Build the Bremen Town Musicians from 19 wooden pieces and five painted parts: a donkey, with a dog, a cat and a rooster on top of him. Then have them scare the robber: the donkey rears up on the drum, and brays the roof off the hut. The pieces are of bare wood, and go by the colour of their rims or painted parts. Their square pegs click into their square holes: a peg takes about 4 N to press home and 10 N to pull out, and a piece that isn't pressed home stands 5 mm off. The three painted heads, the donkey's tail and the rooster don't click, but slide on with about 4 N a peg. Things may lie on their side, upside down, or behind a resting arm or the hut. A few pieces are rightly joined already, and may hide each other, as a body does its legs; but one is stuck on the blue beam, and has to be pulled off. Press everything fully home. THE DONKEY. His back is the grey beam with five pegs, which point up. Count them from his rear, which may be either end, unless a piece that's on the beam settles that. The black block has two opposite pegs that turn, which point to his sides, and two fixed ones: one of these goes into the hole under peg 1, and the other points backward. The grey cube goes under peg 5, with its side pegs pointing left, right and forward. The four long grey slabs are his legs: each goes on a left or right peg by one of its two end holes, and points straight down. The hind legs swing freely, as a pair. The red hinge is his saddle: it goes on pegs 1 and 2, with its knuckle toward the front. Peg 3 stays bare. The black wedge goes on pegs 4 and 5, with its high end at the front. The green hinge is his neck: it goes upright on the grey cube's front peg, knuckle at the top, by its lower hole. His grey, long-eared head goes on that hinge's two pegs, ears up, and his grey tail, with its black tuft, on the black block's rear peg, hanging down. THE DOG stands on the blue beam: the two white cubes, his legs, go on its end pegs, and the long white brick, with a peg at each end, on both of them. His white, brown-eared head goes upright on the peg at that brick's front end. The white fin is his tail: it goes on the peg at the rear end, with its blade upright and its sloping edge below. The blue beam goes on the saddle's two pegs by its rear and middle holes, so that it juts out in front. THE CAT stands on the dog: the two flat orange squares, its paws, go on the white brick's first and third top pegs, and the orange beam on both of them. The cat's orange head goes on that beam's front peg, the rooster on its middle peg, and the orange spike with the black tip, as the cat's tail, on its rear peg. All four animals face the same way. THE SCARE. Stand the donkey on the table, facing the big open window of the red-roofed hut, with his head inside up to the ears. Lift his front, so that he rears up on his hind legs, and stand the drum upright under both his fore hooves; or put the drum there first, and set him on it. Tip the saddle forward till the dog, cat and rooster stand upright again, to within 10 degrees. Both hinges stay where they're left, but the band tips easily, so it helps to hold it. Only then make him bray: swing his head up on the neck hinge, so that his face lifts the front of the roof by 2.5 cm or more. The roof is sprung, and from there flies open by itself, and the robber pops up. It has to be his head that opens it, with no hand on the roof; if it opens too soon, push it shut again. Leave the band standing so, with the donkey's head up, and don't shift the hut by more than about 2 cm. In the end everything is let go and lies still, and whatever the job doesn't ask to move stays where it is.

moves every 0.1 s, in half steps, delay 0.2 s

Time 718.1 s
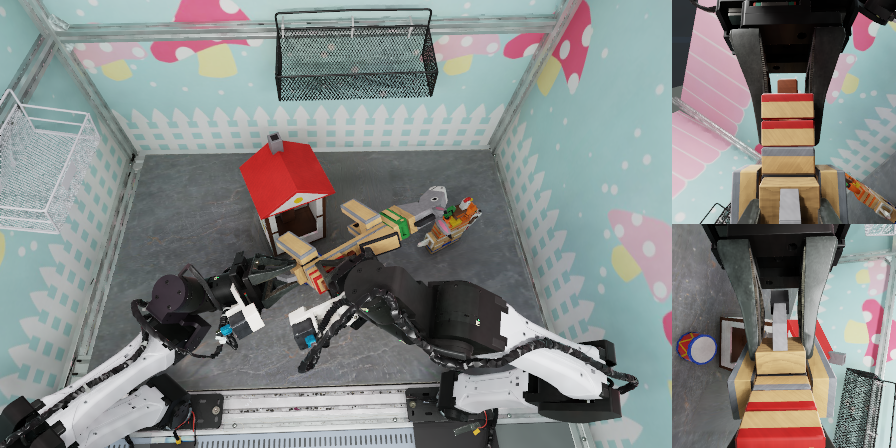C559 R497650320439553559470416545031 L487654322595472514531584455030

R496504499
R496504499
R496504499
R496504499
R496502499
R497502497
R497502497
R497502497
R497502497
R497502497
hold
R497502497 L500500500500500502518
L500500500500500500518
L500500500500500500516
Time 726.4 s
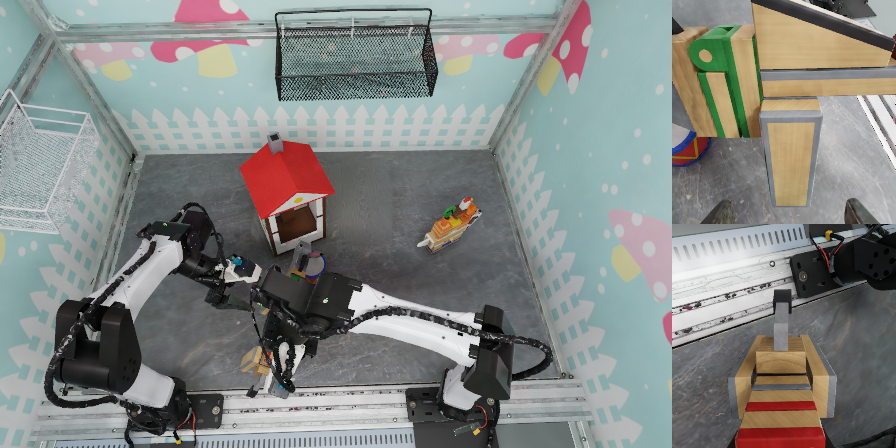C559 R473700299454587481412459522031 L461711332577560479479493402062

R504498501 L507492497495498493500
R504496501 L507492497495498493500
R504496501 L506490499495498493500
R504496501 L507490497495498493500
R504496501 L507490497495498493500
R503496503 L507490497495498493500
R502496502 L506490499495498493500
R502496500 L507490497495498493500
R502496500 L504492499495498495500
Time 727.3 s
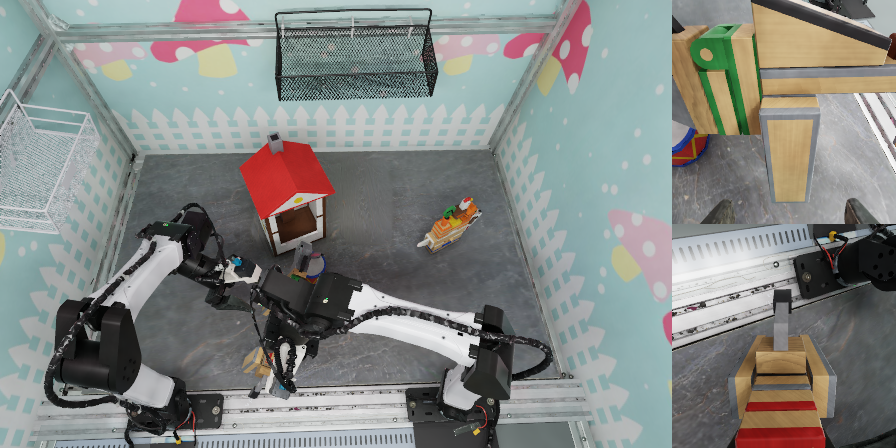C559 R473701298455587480411460522031 L461711332577560479479493402062

R502496500 L504494499497498495500
R502496500 L504494499
R502496500 L515502495499498494500
R502496500 L526508491500498490500
R502496500 L535516491502498490500
R502496498 L537514498506498491500
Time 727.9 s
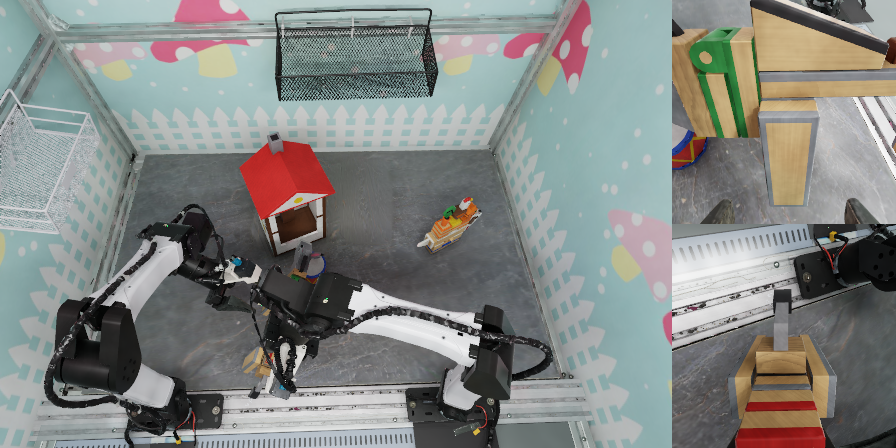C559 R473701298455587480411460522031 L462713330578558478479490403062

L538510504508498492500
L535506508508496493500
L526500510506496493500
L524496511506496493500
L523496509506496493500
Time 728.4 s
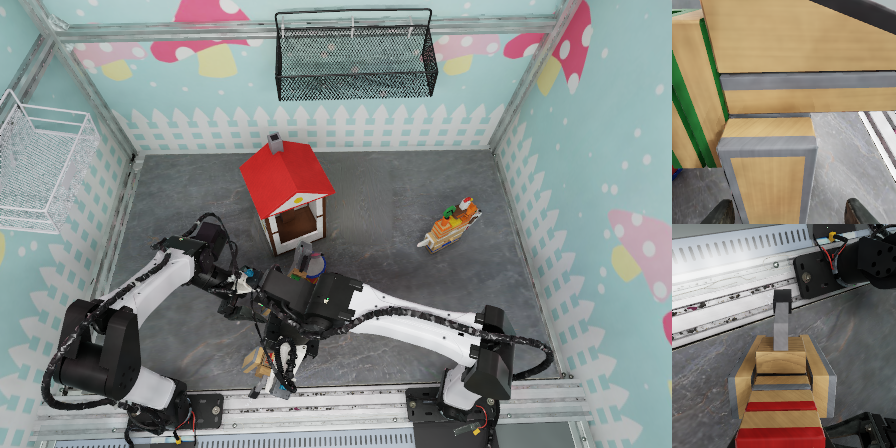C559 R473700298455587480411459522031 L468718328579557477478491403062

L523496505504498493500
L520498504505498495500
L517498508507498497500
L513500507505498497500
L508502508502498498500
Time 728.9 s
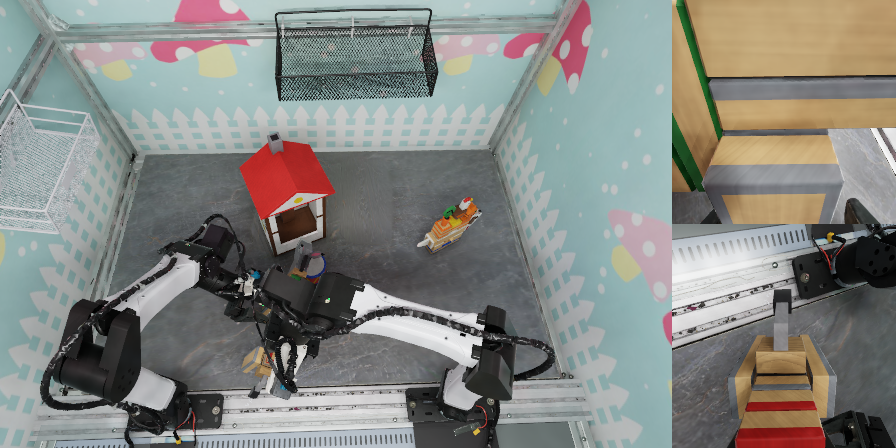C559 R474700298455587481412459522031 L470720327579557477479491403062

L507500508
L505498507
L505498505
L505498505
L505498505
